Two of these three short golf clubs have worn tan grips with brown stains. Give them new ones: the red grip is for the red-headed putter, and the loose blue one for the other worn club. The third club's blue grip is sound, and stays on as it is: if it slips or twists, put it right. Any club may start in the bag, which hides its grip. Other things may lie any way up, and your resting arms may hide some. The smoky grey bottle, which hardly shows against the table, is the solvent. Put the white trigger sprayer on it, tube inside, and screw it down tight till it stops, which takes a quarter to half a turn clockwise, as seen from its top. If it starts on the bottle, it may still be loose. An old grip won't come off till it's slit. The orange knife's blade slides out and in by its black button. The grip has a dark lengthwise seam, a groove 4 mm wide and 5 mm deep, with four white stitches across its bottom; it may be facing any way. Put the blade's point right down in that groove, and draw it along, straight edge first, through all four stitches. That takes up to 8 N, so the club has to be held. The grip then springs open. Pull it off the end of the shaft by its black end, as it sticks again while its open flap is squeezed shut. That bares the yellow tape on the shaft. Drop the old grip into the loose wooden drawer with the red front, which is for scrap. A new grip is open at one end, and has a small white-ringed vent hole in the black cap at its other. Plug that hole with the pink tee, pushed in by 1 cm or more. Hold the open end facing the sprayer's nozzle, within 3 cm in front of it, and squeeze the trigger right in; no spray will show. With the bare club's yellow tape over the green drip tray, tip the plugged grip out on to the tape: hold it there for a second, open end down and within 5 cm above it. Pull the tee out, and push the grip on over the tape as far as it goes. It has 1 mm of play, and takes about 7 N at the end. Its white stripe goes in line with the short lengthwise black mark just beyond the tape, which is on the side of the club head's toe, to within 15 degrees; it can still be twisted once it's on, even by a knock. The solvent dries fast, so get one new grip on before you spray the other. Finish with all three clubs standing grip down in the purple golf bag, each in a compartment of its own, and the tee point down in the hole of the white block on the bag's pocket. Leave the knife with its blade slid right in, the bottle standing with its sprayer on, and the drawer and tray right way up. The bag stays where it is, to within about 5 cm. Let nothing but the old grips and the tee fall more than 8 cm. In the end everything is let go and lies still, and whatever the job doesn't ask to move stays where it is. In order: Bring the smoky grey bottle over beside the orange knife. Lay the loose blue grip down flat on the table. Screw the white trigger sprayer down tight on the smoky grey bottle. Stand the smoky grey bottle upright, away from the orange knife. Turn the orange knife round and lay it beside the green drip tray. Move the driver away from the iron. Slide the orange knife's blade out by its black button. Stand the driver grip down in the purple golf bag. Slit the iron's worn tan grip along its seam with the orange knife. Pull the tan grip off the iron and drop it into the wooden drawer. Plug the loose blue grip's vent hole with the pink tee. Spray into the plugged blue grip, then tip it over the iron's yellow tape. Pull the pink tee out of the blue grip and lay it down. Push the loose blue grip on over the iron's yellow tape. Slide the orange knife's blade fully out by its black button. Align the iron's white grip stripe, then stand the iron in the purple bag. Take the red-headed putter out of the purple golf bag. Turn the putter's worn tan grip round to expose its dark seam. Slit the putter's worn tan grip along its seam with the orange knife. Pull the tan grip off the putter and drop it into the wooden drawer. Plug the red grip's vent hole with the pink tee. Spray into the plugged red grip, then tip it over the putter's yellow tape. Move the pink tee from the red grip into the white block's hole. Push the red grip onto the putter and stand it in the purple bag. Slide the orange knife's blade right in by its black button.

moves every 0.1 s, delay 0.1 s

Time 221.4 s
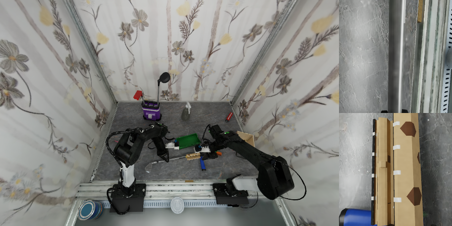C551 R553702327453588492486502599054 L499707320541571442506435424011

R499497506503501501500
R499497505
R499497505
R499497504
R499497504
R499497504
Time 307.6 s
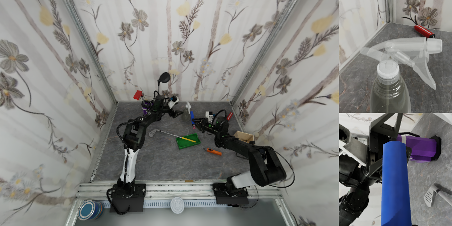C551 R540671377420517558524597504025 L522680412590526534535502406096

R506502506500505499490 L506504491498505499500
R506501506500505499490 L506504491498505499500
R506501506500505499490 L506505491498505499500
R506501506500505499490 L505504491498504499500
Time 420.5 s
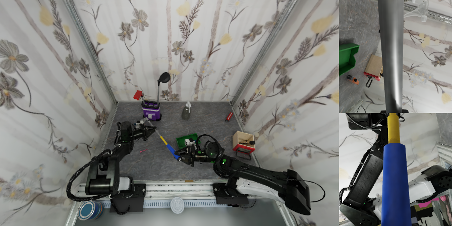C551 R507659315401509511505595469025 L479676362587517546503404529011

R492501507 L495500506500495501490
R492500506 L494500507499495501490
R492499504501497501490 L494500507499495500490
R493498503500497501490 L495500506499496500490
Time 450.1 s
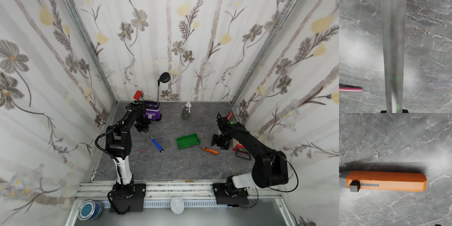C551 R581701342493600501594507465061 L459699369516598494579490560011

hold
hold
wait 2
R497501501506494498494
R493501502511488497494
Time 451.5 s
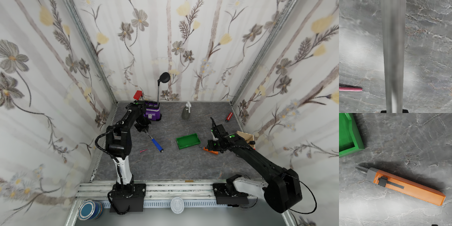C551 R572699341496594533600504502056 L459699369516598494579490560011

R484496511522483496500
R483495510523483497500
R480493510524483497500
R479492512524484497500
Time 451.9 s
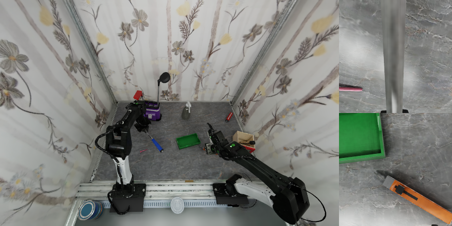C551 R566698341490586550598499521056 L459699369516598494579490560011

R477490513524484498500
R475489515524485498500
R471487516524485498500
R467486518524485498500
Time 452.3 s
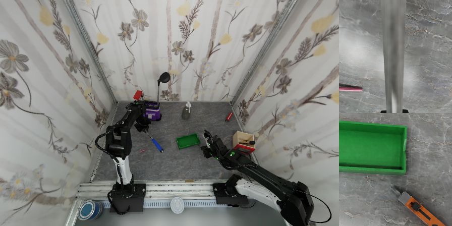C551 R558696341482575563592491537056 L459699369516598494579490560011

R461485520524485497500
R457486522523485497500
R466489519518489498500
R466489517518490498500
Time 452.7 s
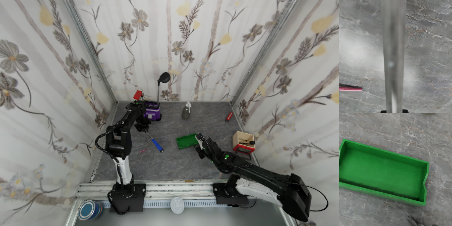C551 R546693344473565572584480550056 L459699369516598494579490560011

R462488514520490498500
R465491511517490498500
R463490509518490499500
R461487507520490500500
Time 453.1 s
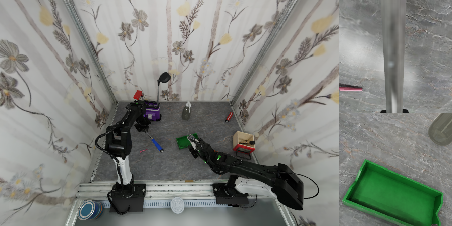C551 R536692346467556576578470555056 L459699369516598494579490560011

R463490504518491500500
R462490500518491500500
R462489499519492501500
R465489497518492502500
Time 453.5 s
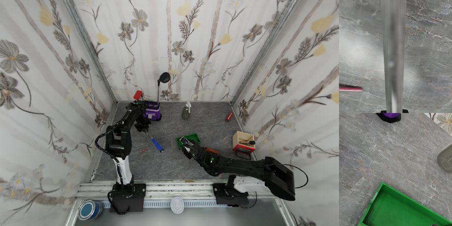C551 R523691345459546579569459559056 L459699369516598494579490560011

R464490493519492502500
R464487490520492503500
R466489488519493503500
R468491484518493504500
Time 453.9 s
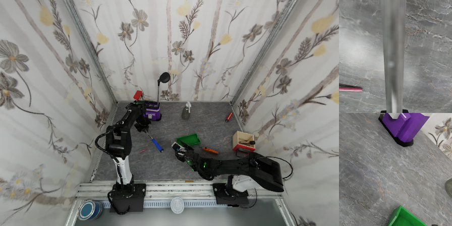C551 R511692340451535580561449560056 L459699369516598494579490560011

R470489481519494505500
R471490478518494505500
R482489486514496505500
R488488489512498506500
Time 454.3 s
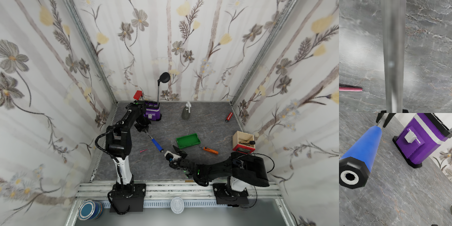C551 R501693332444525579555440558056 L459699369516598494579490560011

R491488489511499507500
R492494486510498505500
R493497486509498504500
R496496491507499504500
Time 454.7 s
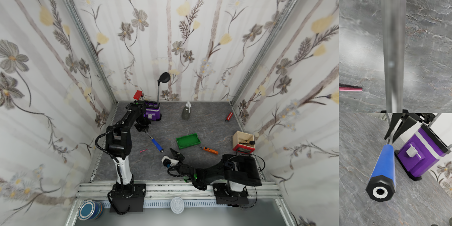C551 R497691327440517579555437555056 L459699369516598494579490560011

R499496494506500504500
R500497495505500503500
R499498495505500503500
R499500494505499503500
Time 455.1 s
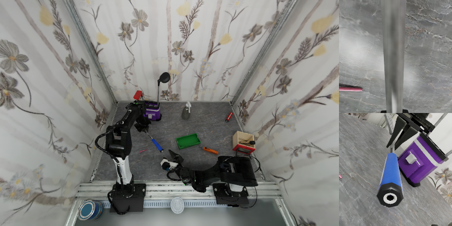C551 R496690325440512579555436553056 L459699369516598494579490560011

R498501493505499502500
R499499494504499503500
R500498496503500503500
R501498499502500503500
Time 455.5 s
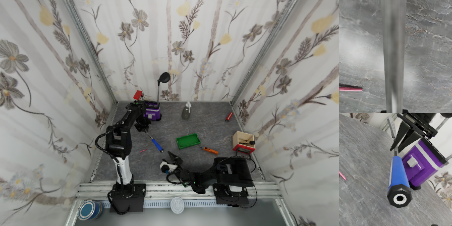C551 R495691323438510578555434552056 L459699369516598494579490560011

R502499501
hold
hold
hold
hold
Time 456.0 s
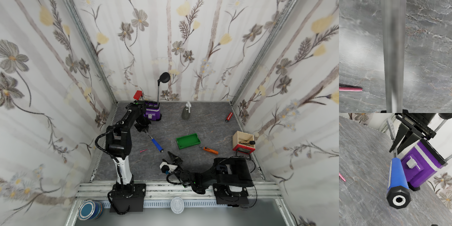C551 R495690323438509578555434551056 L459699369516598494579490560011

hold
R502501500
hold
hold
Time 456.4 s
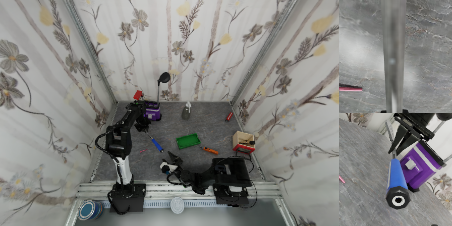C551 R495690323438508578556435551056 L459699369516598494579490560011

hold
hold
R501502501
hold
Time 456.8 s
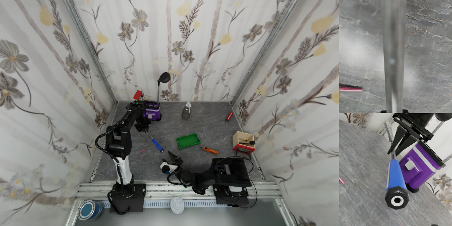C551 R495690323438508578556435551056 L459699369516598494579490560011

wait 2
R496499503504500492500
R492498507508499485500
R488497510511499479500
R485493512513499477500
R484493513511498480500
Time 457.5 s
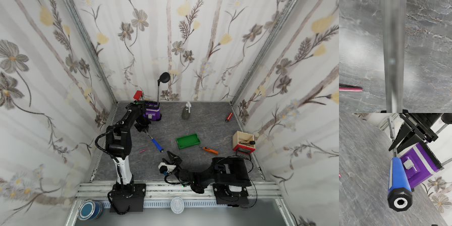C551 R493691325440511580545422544056 L459699369516598494579490560011

R485494512509498485500
R488495510506498489500
R489497508503498493500
R489499507502498496500
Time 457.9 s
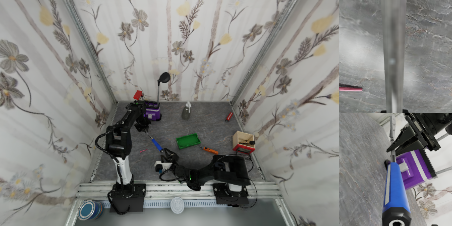C551 R490690329441512580535415538056 L459699369516598494579490560011

R489500508501498497500
R489501508
R489499507
R490498505
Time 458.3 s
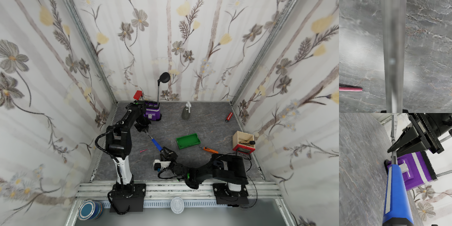C551 R489691331441512580533413538056 L459699369516598494579490560011

R492498503
R493499502
R494499501
R494499501
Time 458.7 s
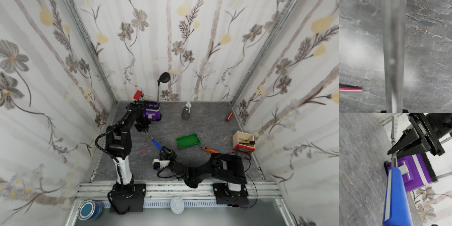C551 R488691332441512580533413538056 L459699369516598494579490560011

R495498501
R495498501
R495498501
R495498501
R495498501
R496498501
R497499501
hold
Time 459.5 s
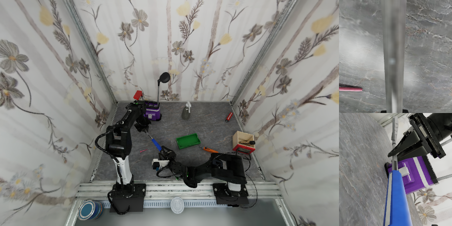C551 R487690332440513579532413538056 L459699369516598494579490560011

hold
hold
hold
R500499500500500501460
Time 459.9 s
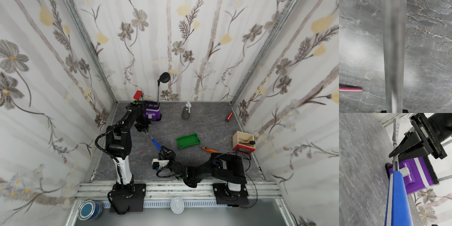C551 R486691332440513579532413538056 L459699369516598494579490560011

R500499500500500501460
R500499500500500501464
R500500500500500501474
R500500500500500501474
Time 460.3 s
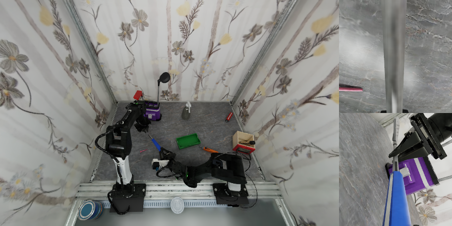C551 R486691332440513579532413538027 L459699369516599494579490560011

R500500500500500501474
hold
hold
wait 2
R501499500492502510490
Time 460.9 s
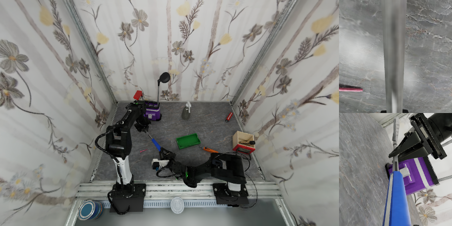C551 R486691332440513579532413538027 L459699369516599495579490560011

R501499500484503521490
R501499500477504529490
R501499500473505534490
R501499500472506536490
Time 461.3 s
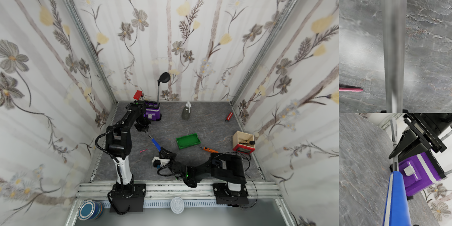C551 R486690332440513579550429550027 L459699369516599495579490560011

R501499500471506537490
R501499500470506538490
R501500500470506538490
R501500500478505528490
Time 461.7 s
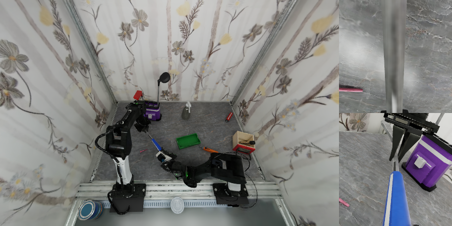C551 R486690332440513579572466561027 L459699369516599495579490560011

R501499500486503517490
R501499500492502509490
R501499500495501505490
R501499500497501502490
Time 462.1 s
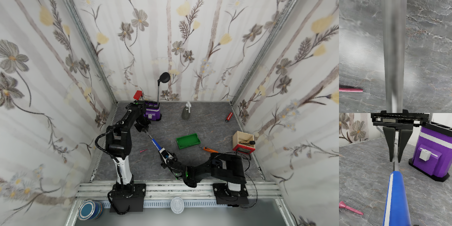C551 R486690332440513579577483562027 L459699369516599495579490560011

hold
hold
hold
R501499500499501500529
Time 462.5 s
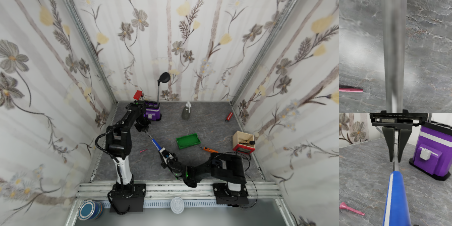C551 R486690332440513579577485562027 L459699369516599495579490560011

R501499500499501500528
R501500499499500500525
R501497499
R500496499 L498501500
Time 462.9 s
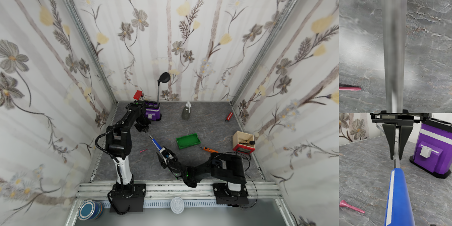C551 R487691332440514579577485562054 L460699368517598494579489560011

R501496500 L498501500
R501496500 L498501500
R501496500 L498500501
R511493489 L498500501
R522490479 L498500501
R529488473500501502500 L498500501
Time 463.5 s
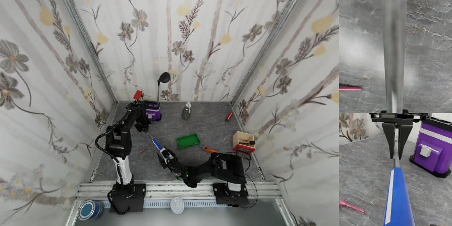C551 R489691331440515578577484562054 L460699368517598494579489560011

R534481484501502506500 L498500501
R538478501501504508500
R541478512501505509500
R543474516501505511500
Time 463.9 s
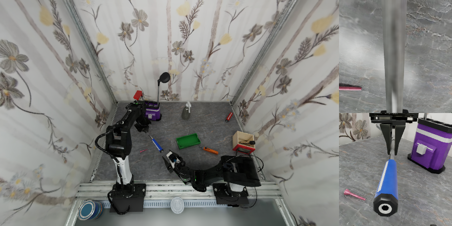C551 R499687327440513579578486561054 L460699368517598494579489560011

R541473514502503512500
R541475512502502512500
R527481506502501510500
R519485502502499508500 L510491496502500503490
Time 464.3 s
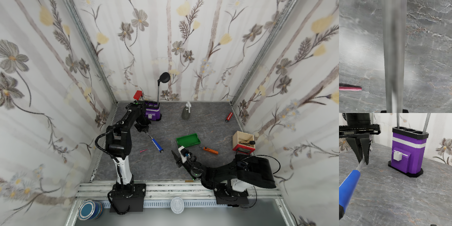C551 R513680333444506583582493556054 L459699368517598494579490560011

R515488500502499507500 L522482491504500505490
R518490500502499506500 L529475488505499507490
R519488501502500507500 L535466485508500506490
R517488501502500507500 L531459484511498506490
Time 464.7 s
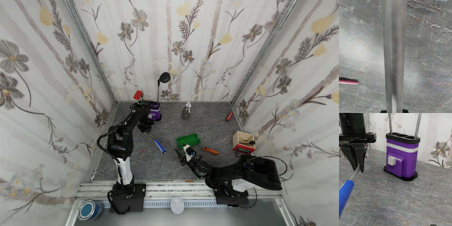C551 R517679334444503583583496556054 L467697365511599494581495559011

R515490500502499506500 L524458487512497505490
R513491500502499505500 L521455489514497505490
R513492499502499505500 L520453491516498504490
R510492499502499504500 L515460494514499503490
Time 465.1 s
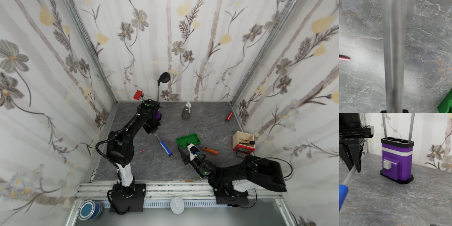C551 R521677334444501583583498556054 L475687361505600503581494559011

R509493498502499504500 L512455497517501502490
R508493498501499504500 L510451499519502502490
R507495498501499503500 L507458501516502501490
R507495498501500503500 L506453502518503500490
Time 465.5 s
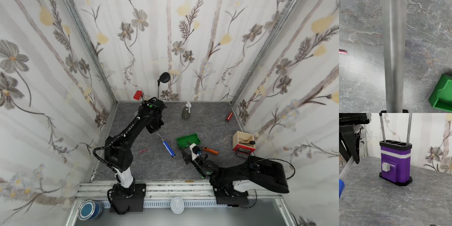C551 R523676335444499583583500556054 L480677359503599516582489555011

R506497498 L504450503520504500490
R506498498 L503456503518504501490
R505497498 L504450501520505500490
R505498499 L503446501521505500490
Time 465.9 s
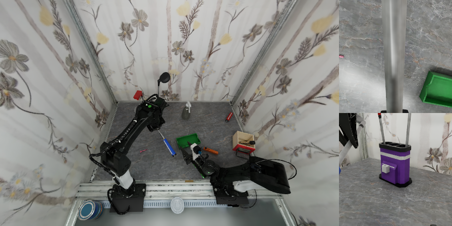C551 R523675335444498583583500556054 L481667359503596527584483551011

R504498499 L502452501519505500490
R504498498 L501447504522505501490
R504498498 L500444506524506502490
R504498498 L499443512526506503490
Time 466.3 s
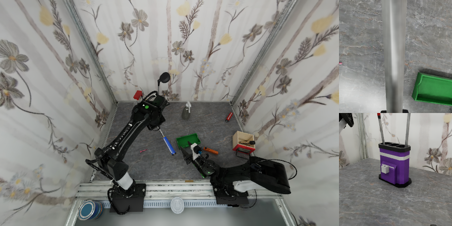C551 R523675335444498583583500556054 L481656359503592540586477546011

R504498498 L498442517528506504490
R504499498 L497445525528504506490
R504499498 L498447532529504507490
R503498498 L498449539529503509490
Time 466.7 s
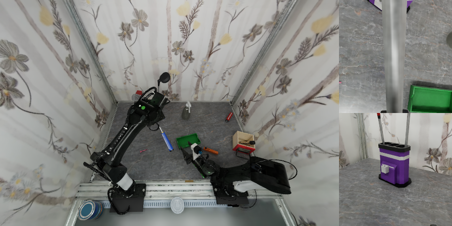C551 R524676335444499583583500556054 L480645363500583556589475537011

R502497499 L498453544529501511490
R502497499 L498454547528500512490
R502498499 L497454548528498513490
R502498499 L495451546528497513490
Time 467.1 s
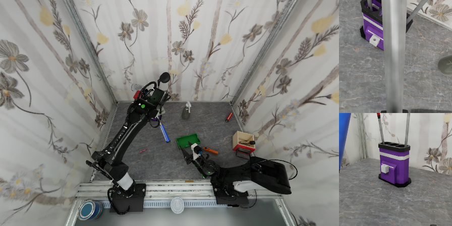C551 R524676335444498583583500556054 L479638373492571570593480532011

R502498499 L493447543528496513490
R502498498 L491445540528494512490
R502498499 L488443539528492512490
R502497499 L485444536527490513490
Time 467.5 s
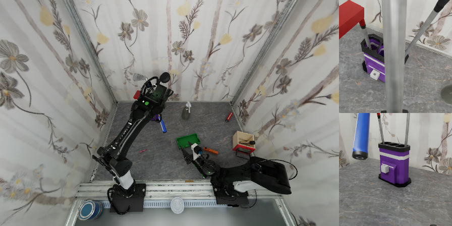C551 R524676334444498583583500556054 L477630384481556581594487531011

R501497499 L483443533526489513490
R501497499 L483444530525488513490
R501498499 L482445529524487512490
R501498499 L482449531523486512490
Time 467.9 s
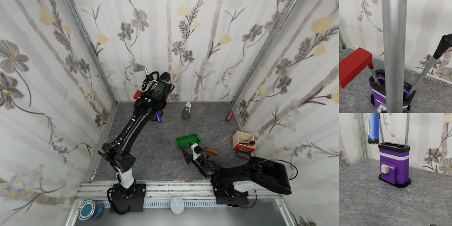C551 R524675334444498583583500556054 L473621393468539586593496537011

R501498499 L482453534522485511490
R501498499 L483462538520486510490
L484468542519486509490
L488472530516490506490
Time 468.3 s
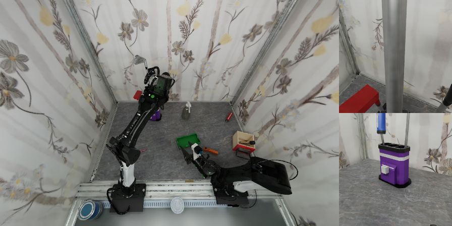C551 R524675334444498583583501556054 L469617405453524585588503548011

L488475530515491505490
L488477529515492504490
L487477531516491503490
L489479523514493502490
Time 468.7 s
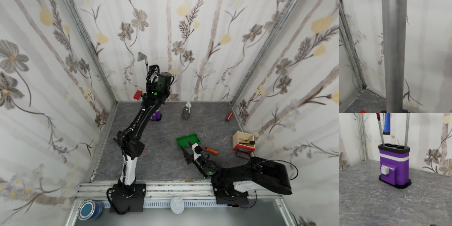C551 R524675334444497583583501556054 L466618416445516582584507554011

L491482518512494502490
L492481513512495501490
L491480512513495500490
L491481511513496500490
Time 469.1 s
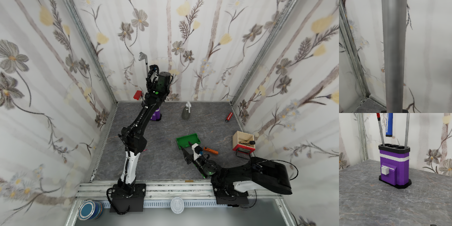C551 R524675334444497583583501556054 L464621423441512580581510558011

L492482509512496500490
L495481505511498499490
L498486502509498499490
L499491502508499499490
